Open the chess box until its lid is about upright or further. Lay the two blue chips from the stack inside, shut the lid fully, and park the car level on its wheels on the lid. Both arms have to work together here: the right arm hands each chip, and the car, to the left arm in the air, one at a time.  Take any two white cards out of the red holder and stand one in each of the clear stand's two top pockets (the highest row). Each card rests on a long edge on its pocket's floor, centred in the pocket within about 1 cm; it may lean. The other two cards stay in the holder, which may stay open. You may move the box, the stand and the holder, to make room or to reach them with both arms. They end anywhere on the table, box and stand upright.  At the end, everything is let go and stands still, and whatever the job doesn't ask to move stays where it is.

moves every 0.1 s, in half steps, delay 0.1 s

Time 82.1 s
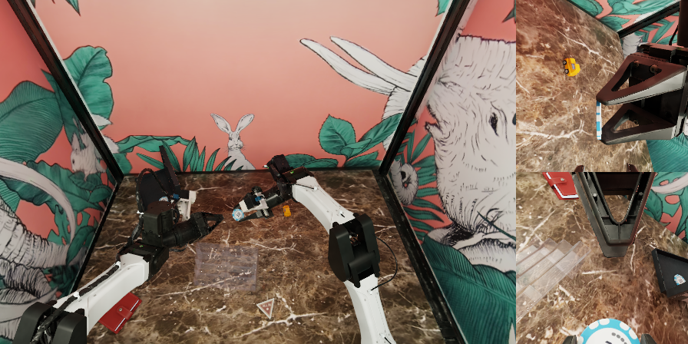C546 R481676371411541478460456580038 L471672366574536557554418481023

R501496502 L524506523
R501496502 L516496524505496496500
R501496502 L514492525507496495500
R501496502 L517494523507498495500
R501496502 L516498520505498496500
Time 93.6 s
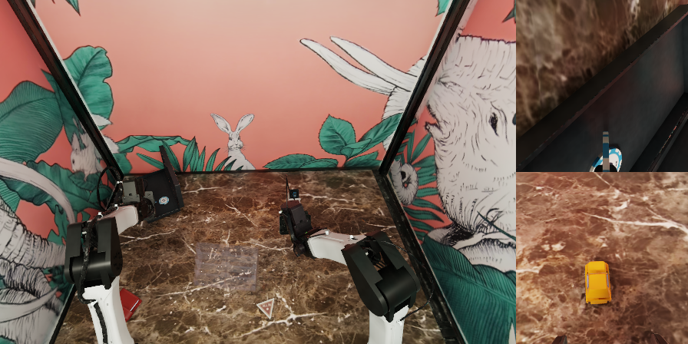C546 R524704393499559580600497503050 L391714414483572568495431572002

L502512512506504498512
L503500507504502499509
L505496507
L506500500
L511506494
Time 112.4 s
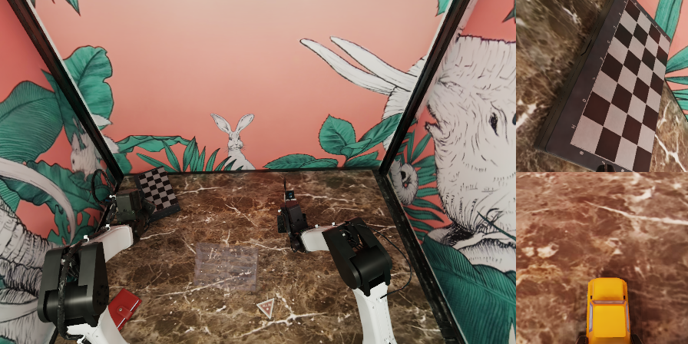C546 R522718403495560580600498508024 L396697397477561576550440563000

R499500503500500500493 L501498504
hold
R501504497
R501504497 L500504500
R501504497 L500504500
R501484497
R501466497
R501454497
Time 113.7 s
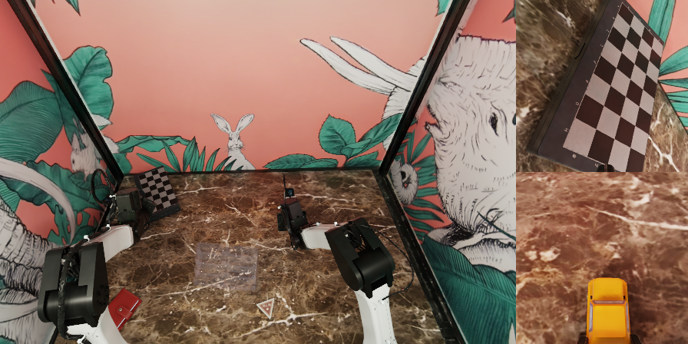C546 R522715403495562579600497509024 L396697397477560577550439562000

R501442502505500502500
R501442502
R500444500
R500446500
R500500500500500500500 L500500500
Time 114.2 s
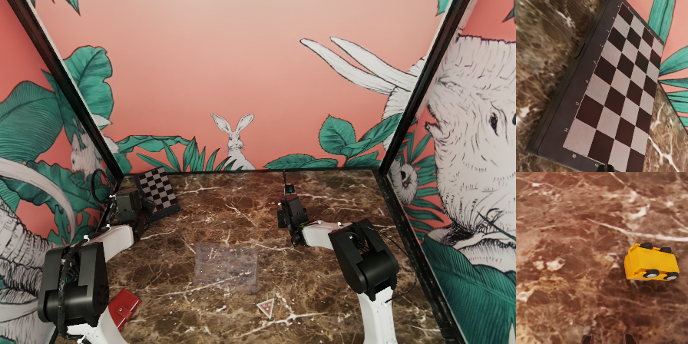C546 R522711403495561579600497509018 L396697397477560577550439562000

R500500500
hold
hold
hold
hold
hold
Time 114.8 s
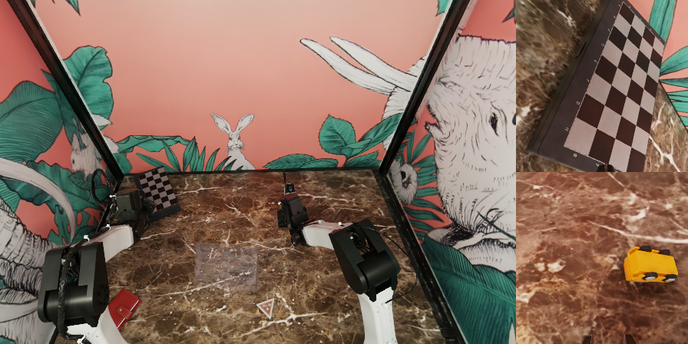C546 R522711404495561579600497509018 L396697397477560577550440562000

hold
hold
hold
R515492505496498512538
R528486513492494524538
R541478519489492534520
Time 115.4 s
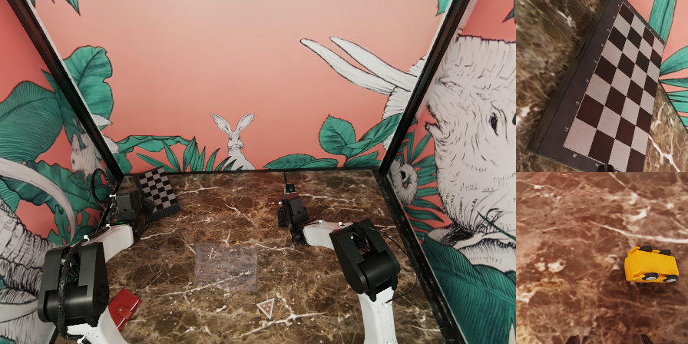C546 R524711405492562578600501510054 L396697397477560577550440562000

R541470519489492538500
R527460513490488540500
R510454509493488537500
R500452506494488534500
R492456501497490525500
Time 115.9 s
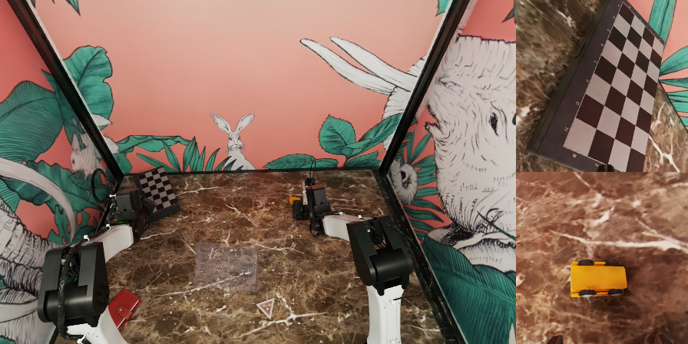C546 R535711409479566572597520510055 L396697397477560577550440562000

R492458501498490522500
R496460500499492520500
R501458502499494520500
R506458504499496520500
R504458505499496520500
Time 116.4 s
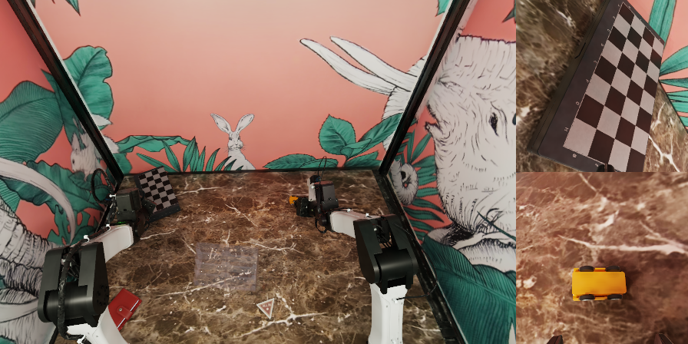C546 R536709410470565570594531512055 L396697397477560577550440562000

R503460503498496518500
R498464501499496513500
R493470498500496511500
R490474495500496506500
R492476497500498506500
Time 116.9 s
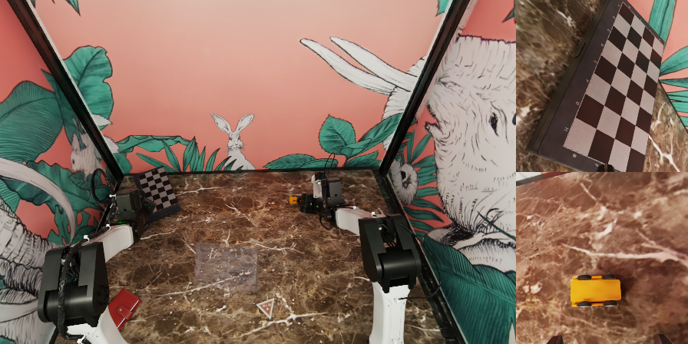C546 R538707411465564568592536513055 L396697397477560577550440562000

R493474498
R493474498
R496474500
R496476500
R498482501
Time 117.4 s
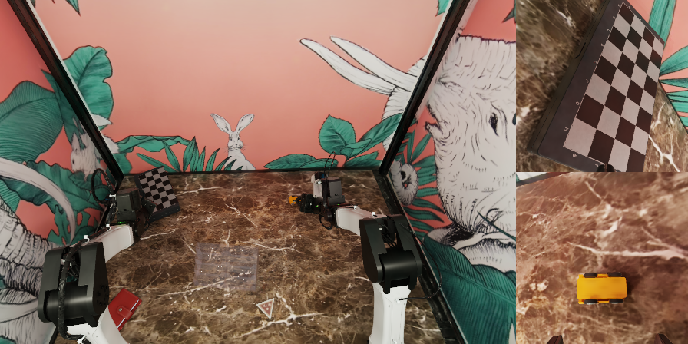C546 R537705410463564568591538513055 L396697397477560577550440562000

R498492501
hold
R499504498
hold
R500504500
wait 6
R492524514500498500500
R488540524
R484552532498496501500
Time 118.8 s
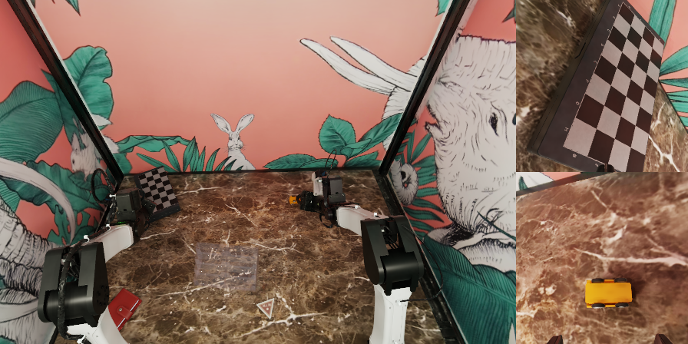C546 R537703412463562569591539514055 L396697397477560577550440562000

R487554522
R487554516
R487542516
R484538521
R485538516
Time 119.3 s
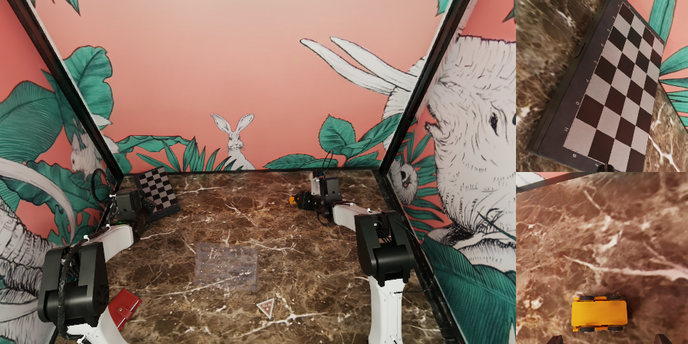C546 R536709416463563568591539514055 L396697397477560577550440562000

R483538513
R483538511
R483538511
R483538511
R485538510
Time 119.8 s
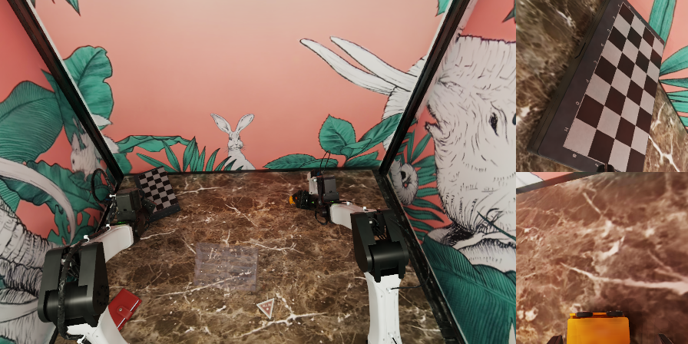C546 R534711418462563568591539514055 L396697397477560577550440562000

R488534507
R491530504
R492528501
R492528501
R492528501
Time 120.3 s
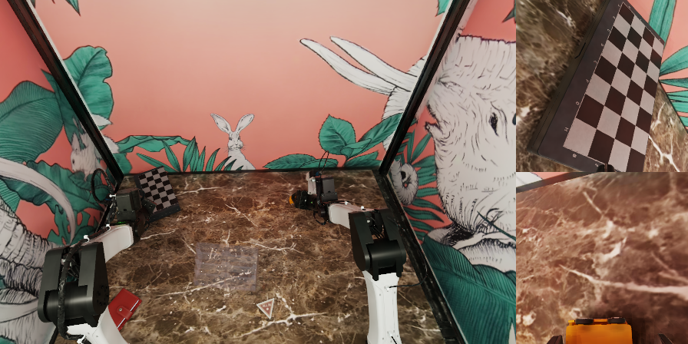C546 R534712419462562568591539515055 L396697397477560577550440562000

R494524500
R498516501
R501504502
hold
hold
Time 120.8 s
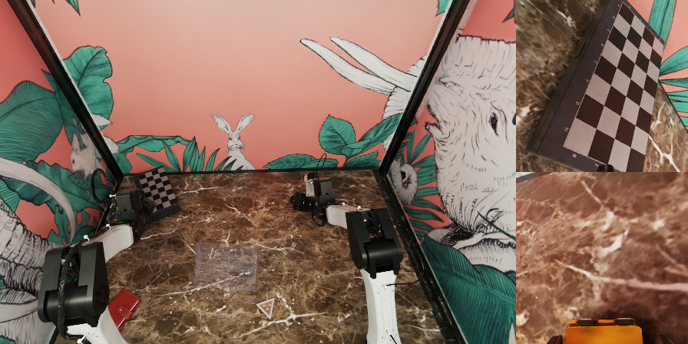C546 R533715419462563567591539515055 L396697397477560577550440562000

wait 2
R501500502501498502495
R501500502501498502495
R501500504
R502500506
R500498504500500500491
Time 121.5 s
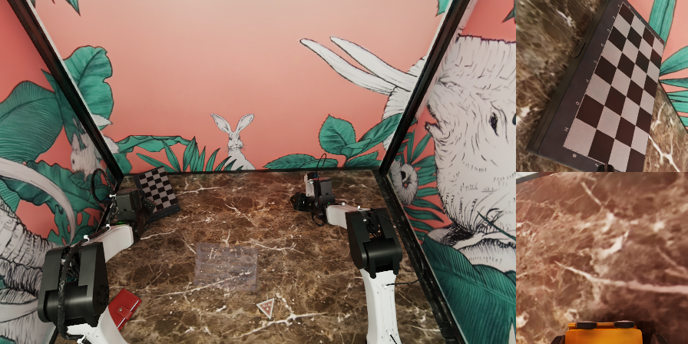C546 R532715420462563568591539515051 L396697397477560577550440562000

R501500502498500501491
R502502499498500501495
R503504497
R502504495
R500504496
R500504496497500499492
R500504496497500499492
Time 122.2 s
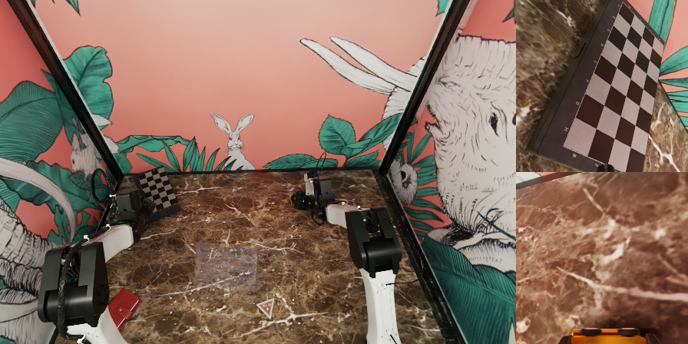C546 R532715420461562568591539515042 L396697397477560577550440562000

R501504497498500501493
R501504497
R501502497
R499504496
R499502496
R499490496
R500476496
R503456492
R506436487
R507414485
R506394487
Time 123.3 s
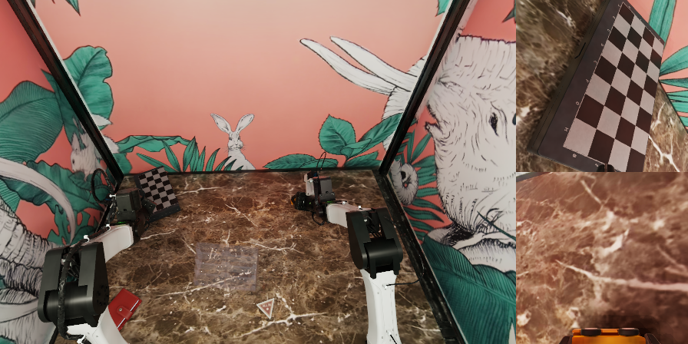C546 R533714418462566565591540513042 L396697397477560577550440562000

R505402496509498501490
R504420500509498501490
R504442505509498501504
R504454505509498501500
R503452507511498500500
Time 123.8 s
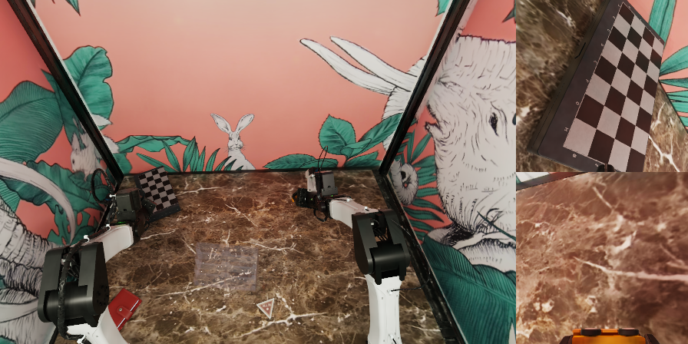C546 R533708416462567564591540513042 L396697397477560577550440562000

R504450509511500502490
R504452511511500502490
R504460509511500500504
R503476507506500500500
R500492504
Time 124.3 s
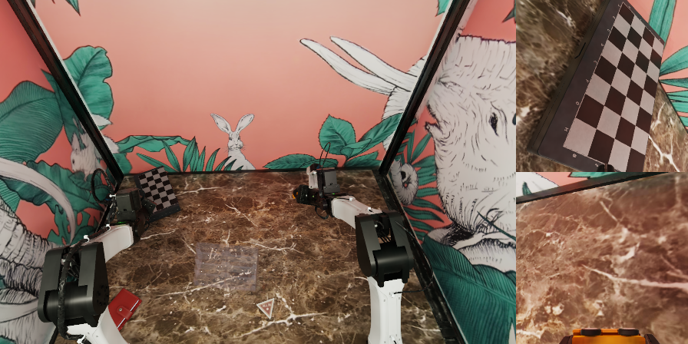C546 R533701417461564567591540515042 L396697397477560577550440562000

R499502503502500499490
R499506503
R499504503500500500504
R500506500
R500506500
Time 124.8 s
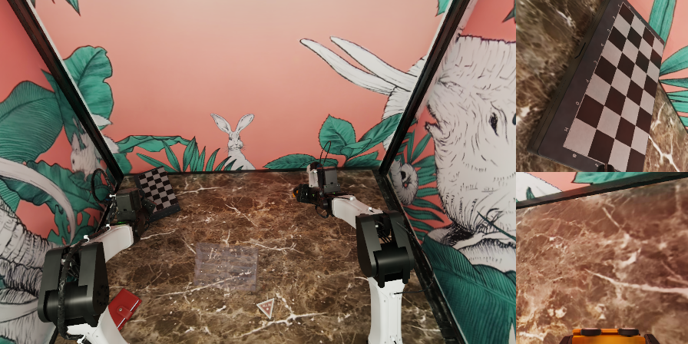C546 R533701418461563567591540515042 L396697397477560577550440562000

R500506500500500500490
R500506500
R500506500500500500504
R499508498
R499508498
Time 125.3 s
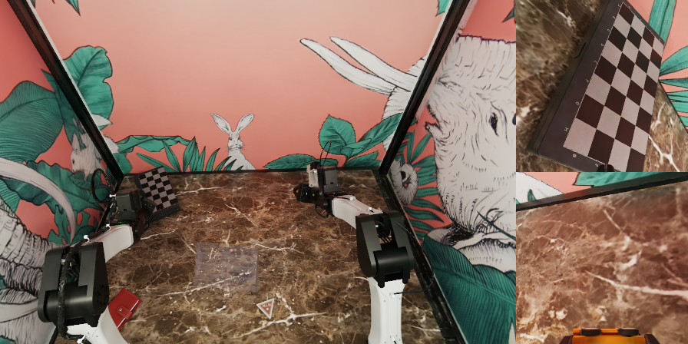C546 R533700418461562568590540516042 L396697397477560577550440562000

R501510497497500499490
R500510496
R500510496497500499504
R475496486504502505500 L516494498499506492500
R452480475511502511500 L533488496496510484500
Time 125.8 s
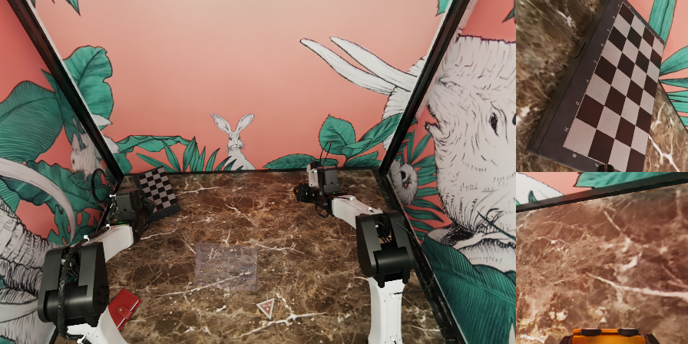C546 R533701418461562568590539516042 L396697397478560577550440562000

R434462467516504515490 L545480494494516479500
R439444480518504514490 L538478494495514482500
R437418487526506518504 L545470489495514481500
R442412488529510521500 L551464487493516477500
R435418475528510524500 L559456486495518474500
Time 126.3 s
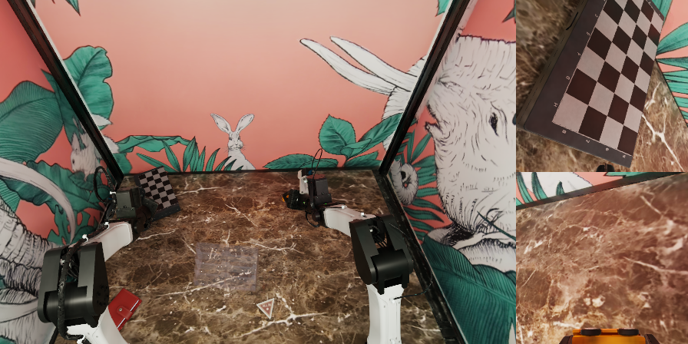C546 R522698411456554571587545519042 L402697397490566574547437562000

R451432484522510519490 L547458489497514480500
R446428482521508522490 L549462483494514479500
R447424479523510526504 L551464483493516475500
R441420469524510529500 L557460481492518473500
R451428478520508524500 L547460482494514479500
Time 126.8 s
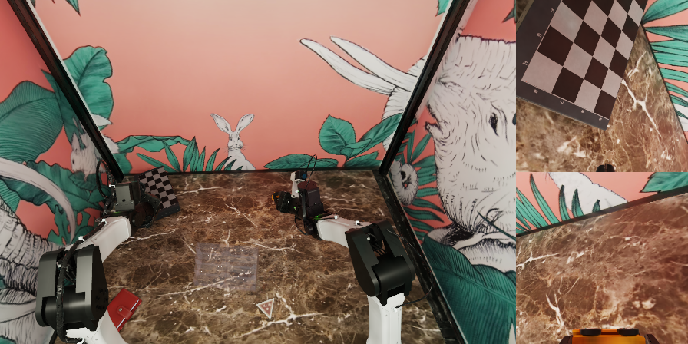C546 R511691405452542577582553522042 L410693396506570571543434561000

R450424476521506528490 L550460479493514477500
R452420475522508530490 L554458478491516476500
R445420463522508535504 L559454475489516472500
R437414458521506539500 L565450473489518470540
R435408454523504543500 L568452470488518468540
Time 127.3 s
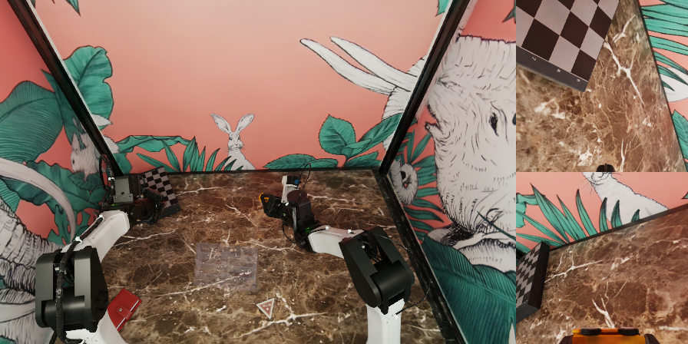C546 R499684397446528580573563528042 L418688395521572566538431562015

R446410460520504542490 L566454466486518469531
R452410458519504544490 L566454464485518467507
R453408456518504547504 L567452464483518466500
R458416456516504543500 L563456463483516468500
R456414452515502546500 L565456462481516467500
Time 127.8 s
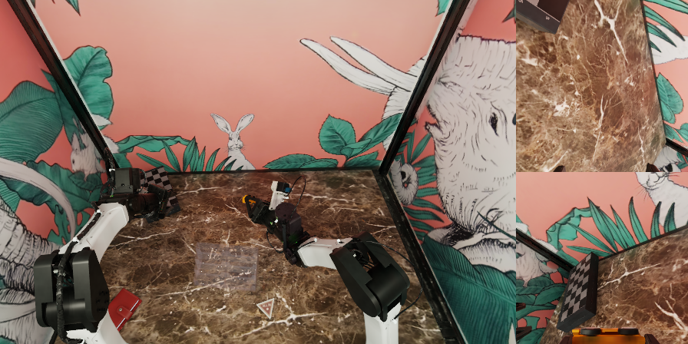C546 R487674388441509580557574534042 L428680392540571558531430564045

R457412450514500548490 L567460457478516464500
R467422457510500543490 L560466462477514468500
R467424453509498546504 L563468459475516467500
R466428449507498547500 L567470457471516464500
R472440455505498541500 L558480461473514468500
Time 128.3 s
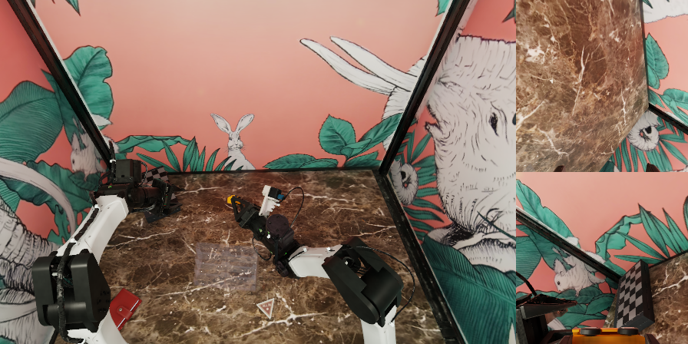C546 R478663379438489578537583541042 L438672388557567549524430568045

R485458472502500529490 L563474457469516465500
R501478491500504517490 L568468453468518461500
R506492500498504511504 L575456450465518458500
R506498500498504507500 L577452445461520455500
R504500500498504505500 L557466453468514465500
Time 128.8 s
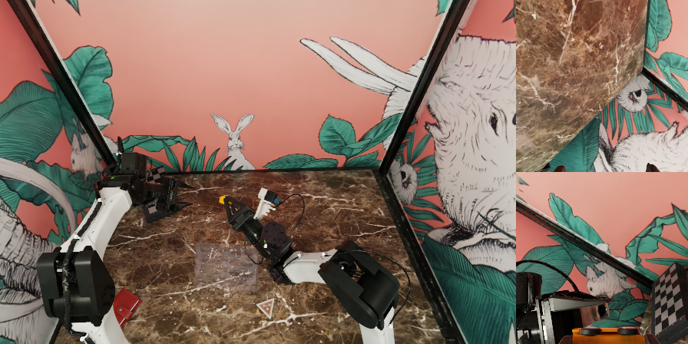C546 R475657375438481576527586544042 L449664383573559534517436575045

R504502500497504503490 L551468455468512467500
R504504500 L546472457467512470500
R503506501498502501504 L547466461470512471500
L538474466476510477500
L531480465477508479500
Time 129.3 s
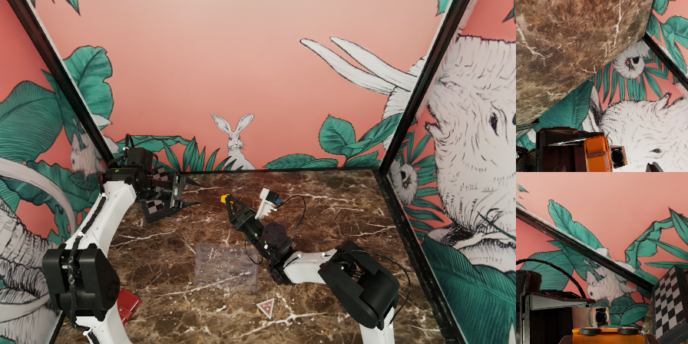C546 R476657376440480578526587542042 L456659379583551522513444582045

R499502498500500500490 L528480468478508481500
L528480472480508482500
R497504499500500500504 L527480475482508481500
L524482474481506484500
L522484474481506484500
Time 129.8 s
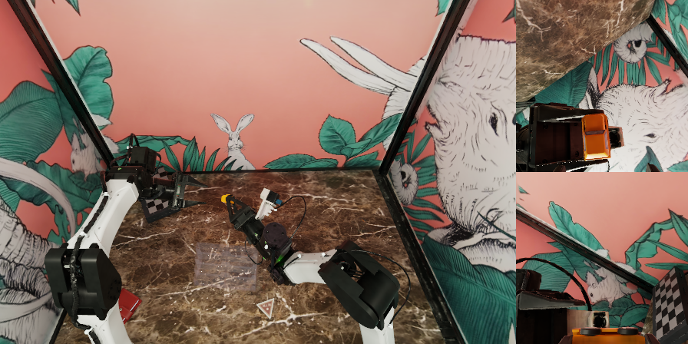C546 R477657376441480578526587542042 L459656377587546517511448585045

R497502499500498500490 L523482476482506486500
R497502499 L522484479484506485500
R497504499499498498504 L516490481485506489500
R497504499 L513494482488504490500
R497504499 L509496484488504492500
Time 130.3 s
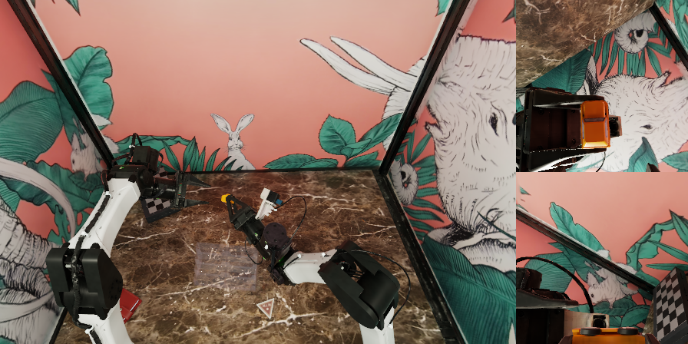C546 R477657376441480578526587542042 L461654376589543514510451587045

R497504499499500498490 L509496484491504493500
R498504501 L509496484491504493500
R498504501499500498504 L508498486492504495500
L507500489494502496500
L502500495
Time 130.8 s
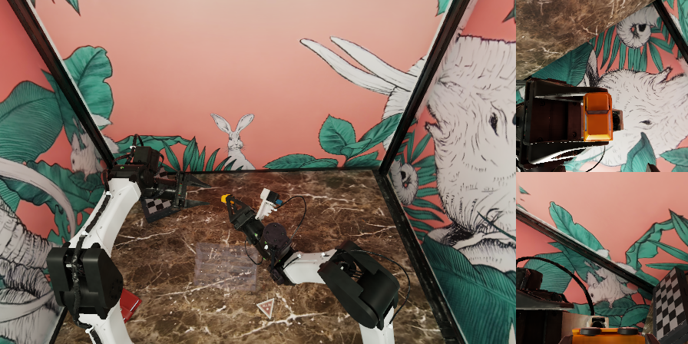C546 R477657376441480578526587542042 L463653374591541511510454588045

R498502501500500500490
hold
R500500500500500500504
hold
R500496500
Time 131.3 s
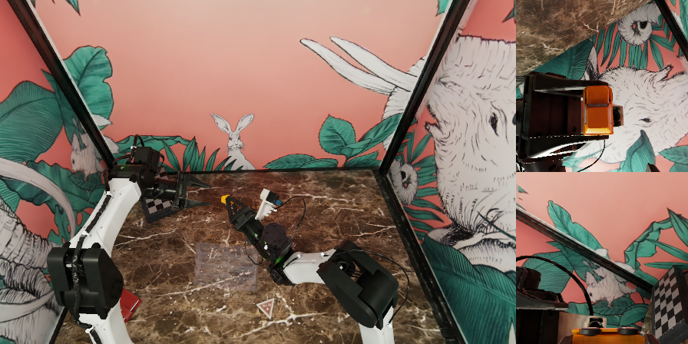C546 R476658376441480578527587542042 L463653374591540511510454588045

R500496500500500500490
R500496500
R500496500500500500504
R500494500
R500494500
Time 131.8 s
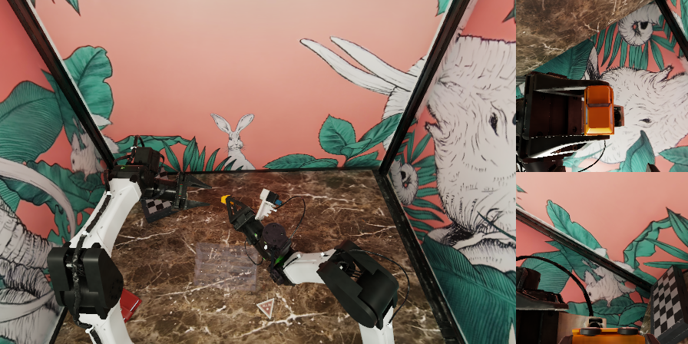C546 R476658376440481578527587542042 L463653374591540511510455589045

R500494500501500502490
R502492499
R502492499501500502504
R502492499 L520512503
R500494500 L536522505
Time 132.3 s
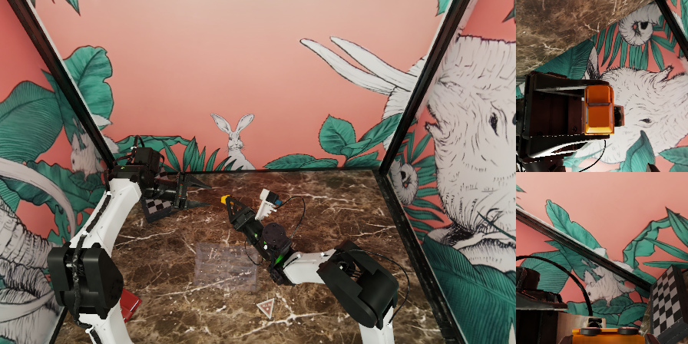C546 R476658376440481578527587541042 L463654374591540511509455589045

R500494500501500502490 L538518505
R500494500 L535504508505500502500
R500494500501500502504 L527496513509498501500
R499494498 L524500512507496502500
R500494500 L523504509507496502500
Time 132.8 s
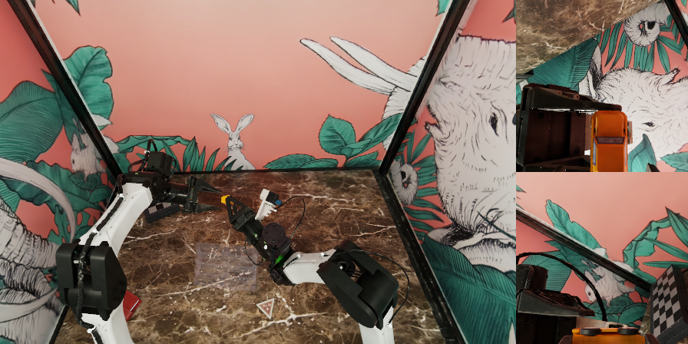C546 R476658376440481578527587541042 L470659374592539508510458590045

R500494500503500501490 L516498509508496503500
R500494500 L514490508510496503500
R500494500503500501504 L512486508510498505500
R502494499 L515490507510498503500
R502494499 L517490506510498503500
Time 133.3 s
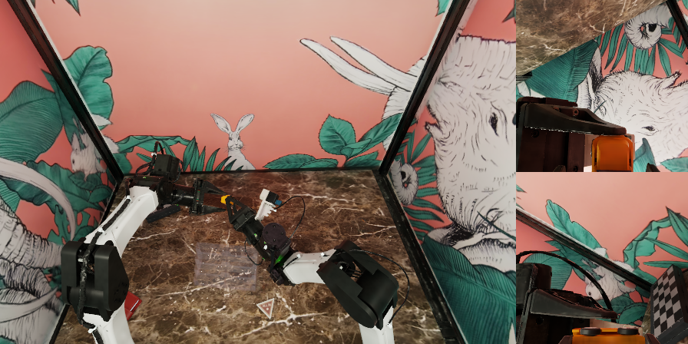C546 R476658376440481578527587541042 L474662374592540508510459590045

R502496499500500500490 L514492508510498503500
R502496499 L507490506508496503500
R502496499500500500504 L502488506508496503500
L500490504508496503500
L499488503508498503500
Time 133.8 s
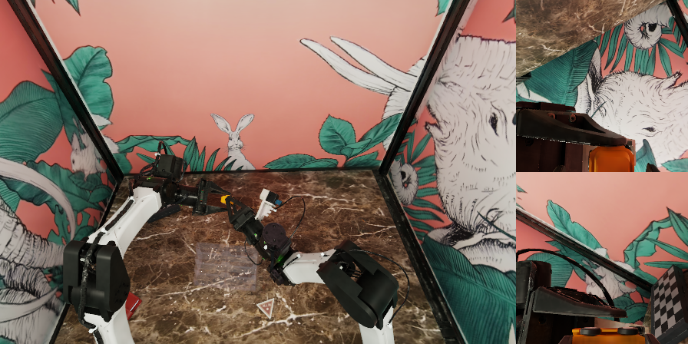C546 R476658376440481578527587542042 L475662375592539508510458590045

L499488503508498503500
R502498499500500500490 L501486502507498502500
L500486500507500502500
R500502500500500500504 L500488500
R500504500 L500494500
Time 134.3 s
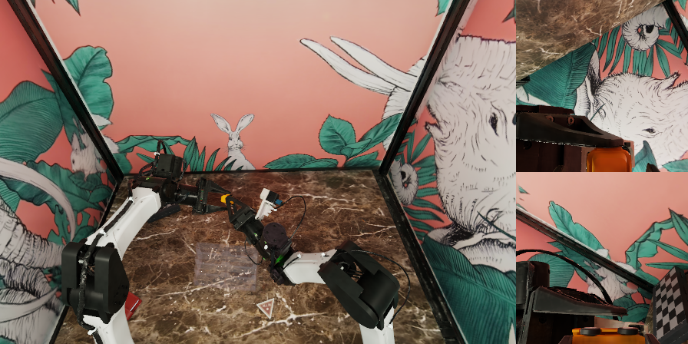C546 R476657375440480578526587542042 L475661375591540510510456589045

R501504502
R500504500499500498490
hold
R501504502500500500504
hold
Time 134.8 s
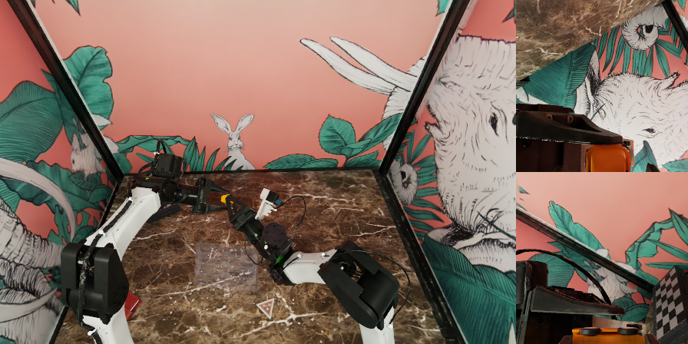C546 R476657375440480578526587542042 L475661375591541510510456589045

hold
R500504500500500500490
hold
R500504500500500500504
hold
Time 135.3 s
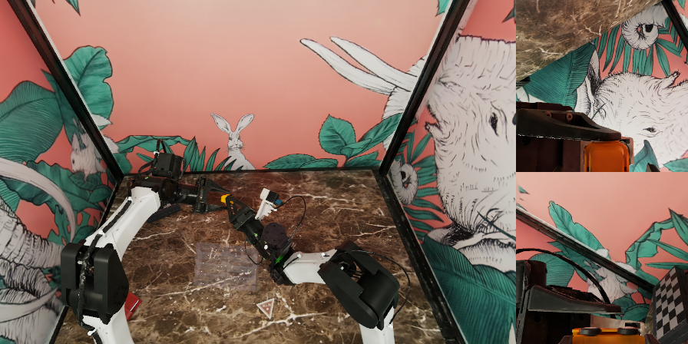C546 R476657375440480578526587542042 L475660375591541510510455589045

L503502501500500500488
L505500502500500500488
R498504501499500498490 L503500503500500500486
R498506501 L503500503500500500492
R498506501499500498504
